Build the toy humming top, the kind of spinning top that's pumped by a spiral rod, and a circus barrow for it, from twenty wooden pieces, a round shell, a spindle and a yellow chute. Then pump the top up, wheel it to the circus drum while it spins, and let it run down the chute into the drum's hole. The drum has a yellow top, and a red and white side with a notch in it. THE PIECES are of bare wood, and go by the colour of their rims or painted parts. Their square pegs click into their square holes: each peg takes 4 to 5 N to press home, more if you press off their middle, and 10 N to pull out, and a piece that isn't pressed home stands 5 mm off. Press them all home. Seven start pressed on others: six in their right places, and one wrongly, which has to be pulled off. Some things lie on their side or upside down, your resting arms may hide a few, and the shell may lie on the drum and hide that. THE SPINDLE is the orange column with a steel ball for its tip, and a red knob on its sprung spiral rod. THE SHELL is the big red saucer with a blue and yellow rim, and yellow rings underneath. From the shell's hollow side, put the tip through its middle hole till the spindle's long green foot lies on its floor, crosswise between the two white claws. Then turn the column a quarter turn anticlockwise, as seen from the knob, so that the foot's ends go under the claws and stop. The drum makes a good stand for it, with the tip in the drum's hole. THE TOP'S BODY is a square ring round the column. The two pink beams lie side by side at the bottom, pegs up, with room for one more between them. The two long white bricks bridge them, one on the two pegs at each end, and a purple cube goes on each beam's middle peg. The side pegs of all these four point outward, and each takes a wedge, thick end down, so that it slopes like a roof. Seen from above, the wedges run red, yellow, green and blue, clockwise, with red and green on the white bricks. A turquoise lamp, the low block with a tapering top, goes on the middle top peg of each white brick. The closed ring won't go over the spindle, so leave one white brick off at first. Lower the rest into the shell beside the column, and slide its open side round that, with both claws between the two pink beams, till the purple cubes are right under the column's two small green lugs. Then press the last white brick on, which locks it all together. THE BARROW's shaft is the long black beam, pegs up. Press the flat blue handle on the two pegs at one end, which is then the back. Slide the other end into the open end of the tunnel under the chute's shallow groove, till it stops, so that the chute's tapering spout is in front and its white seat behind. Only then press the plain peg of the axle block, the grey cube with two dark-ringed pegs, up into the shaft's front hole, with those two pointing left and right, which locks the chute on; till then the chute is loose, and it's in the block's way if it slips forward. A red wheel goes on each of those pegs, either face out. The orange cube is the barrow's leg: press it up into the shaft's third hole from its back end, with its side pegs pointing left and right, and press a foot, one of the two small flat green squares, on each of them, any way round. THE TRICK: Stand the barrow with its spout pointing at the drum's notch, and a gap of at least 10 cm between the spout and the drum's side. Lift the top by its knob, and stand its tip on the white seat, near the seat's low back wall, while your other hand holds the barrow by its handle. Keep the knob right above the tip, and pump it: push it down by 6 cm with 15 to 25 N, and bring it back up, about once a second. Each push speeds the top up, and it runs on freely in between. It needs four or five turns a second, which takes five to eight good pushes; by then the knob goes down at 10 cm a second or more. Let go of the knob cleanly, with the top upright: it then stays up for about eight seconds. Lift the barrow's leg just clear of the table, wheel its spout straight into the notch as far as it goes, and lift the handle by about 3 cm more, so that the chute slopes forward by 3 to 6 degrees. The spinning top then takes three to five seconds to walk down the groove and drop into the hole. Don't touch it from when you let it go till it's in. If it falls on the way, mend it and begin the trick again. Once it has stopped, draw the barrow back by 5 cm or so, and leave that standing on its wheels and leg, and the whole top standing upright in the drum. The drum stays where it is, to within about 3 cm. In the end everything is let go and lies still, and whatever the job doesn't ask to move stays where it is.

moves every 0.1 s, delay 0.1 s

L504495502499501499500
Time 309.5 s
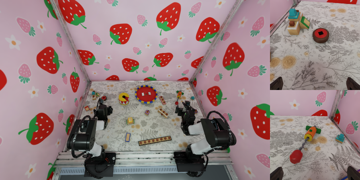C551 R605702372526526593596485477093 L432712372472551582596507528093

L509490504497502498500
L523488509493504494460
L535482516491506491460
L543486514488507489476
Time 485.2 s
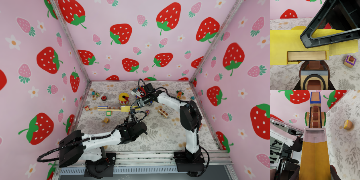C551 R493677351412526461498581558038 L496686341500542591600505498031

L497501500
L498501500
L498501500
L498501500
L497501500
L497500500
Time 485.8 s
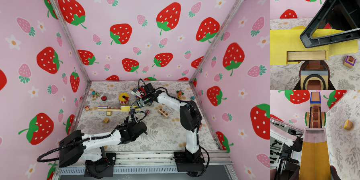C551 R493677351412526461498581558038 L496687341500541591600504498031

L497500499
L497500499
L497500499
L498501499
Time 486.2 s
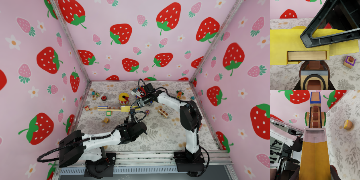C551 R493677351412526461498581558038 L496687341500541591600504498031

L499503498
L499503498
L499503498
L500502500
L500500502
L500500502
L500499502
L500500502
L500500502
L500500502
hold
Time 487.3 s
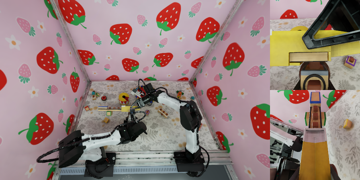C551 R493677351412526461499582558038 L495687341500541591600504499031

hold
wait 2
R500508491499499500490 L501492503503498498490
R501517481497498498490 L501484507506496495490
R501523475493497496490 L501475510509494492490
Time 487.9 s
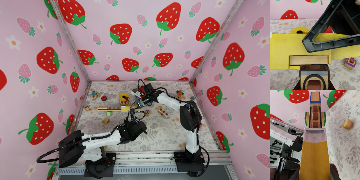C551 R493678350412526460497581558038 L495687342499541591600505499031

R501526471489496492490 L500465513512492488490
R501529466485495489490 L499456515515489485490
R501536459481494486490 L498448517518487482490
R501535460482494486490 L498448517518487482490
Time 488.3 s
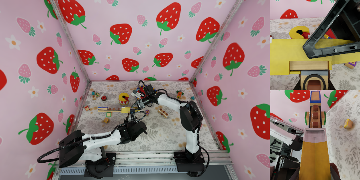C551 R493679349411525461496580559038 L495687342499541591600504499031

R502535461482494487490 L498449517518488482490
R502535461482494487490 L498449517518488482490
R502535461482494486490 L498449517518488483490
R501528468485495489490 L499457514515490486490
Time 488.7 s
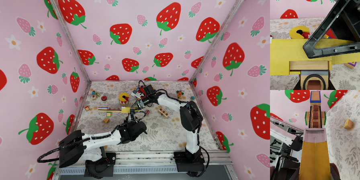C551 R493679349411525461496580559038 L495687342499541591600504499031

R501522475489496491490 L500466512512492488490
R501517481492497493490 L501473509509494491490
R500512485494498495490 L501479508507495493490
R500509488495498496490 L501482506506496494490
R501507490496499496490 L501486505505497495490
R501504493497499497490 L501488504504497496490
R501502495498499498490 L501490503503498497490
R501500497499500498490 L501493502502499498490
R501498499500500499490 L501495501
R501496501501500500490 L501497501501500499490
R501495502 L501499500500500500490
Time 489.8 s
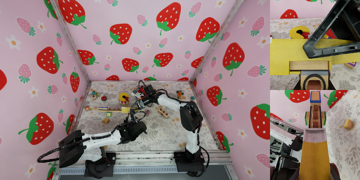C551 R493679349411525461496580560038 L495687342500541591600504499031

R501495502
R501496502
R500496502
R500496502
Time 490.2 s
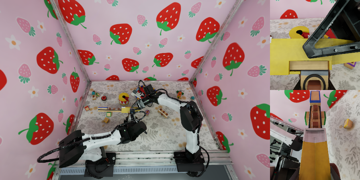C551 R493678349412526461497580560038 L495687342500541591600504499031

R501496502
R500497502
R500498501
hold
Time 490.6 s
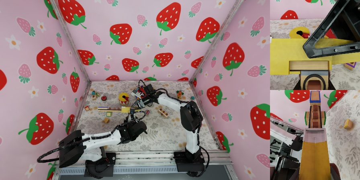C551 R493678349412526461497580560038 L495686342499540591600504499031

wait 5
L500502499499500500514
L500501499500500500513
L500501499500500500512
hold
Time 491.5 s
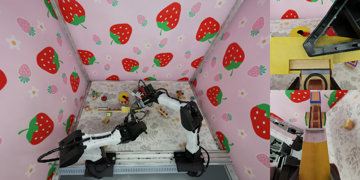C551 R493677349412525461496580560038 L495687342498541591600506499043

L502499500
L502499500
L502499500
hold
L501496495
L501494489
L500491484
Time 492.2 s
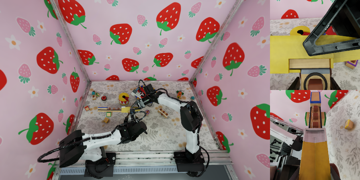C551 R493677349412525461496580560038 L496687341499542591600505499043

L498488481
L495485484
L493486487
L494483487
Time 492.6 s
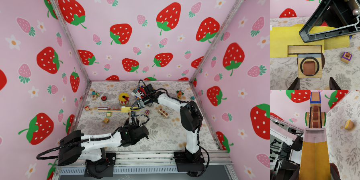C551 R493677349412525461496580560038 L497685335501542591600504497043

L494480486501498501500
L495468483
L493459481501498502500
L490445485501497503500
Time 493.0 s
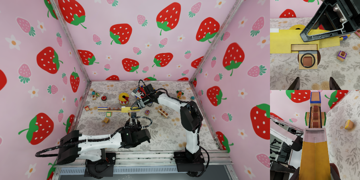C551 R493677349412525461496580560038 L499678330503542590600501496043

L486438489501496504500
L477439507498491507527
L472444522494487510527
L467462532491485512514
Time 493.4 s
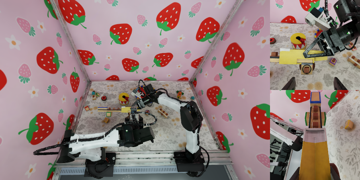C551 R493677349412525461496580560038 L499655331499542591600496503069

L466477533488487511500
L469488528486490511500
L479496516488495510500
L480496517488496507500
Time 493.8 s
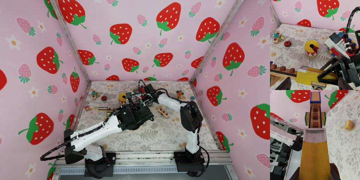C551 R493677349412525461496580560038 L490646344482549586598499521069

L476497519487495506500
L471492528487492504500
L480494519489495504500
L480499517488497504500
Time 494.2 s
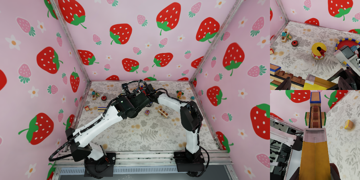C551 R493677349411525461496580560038 L483642353473555579595501531069

L476502518487497503500
L470499525487494502500
L477500517489497501500
L480504516489498501500
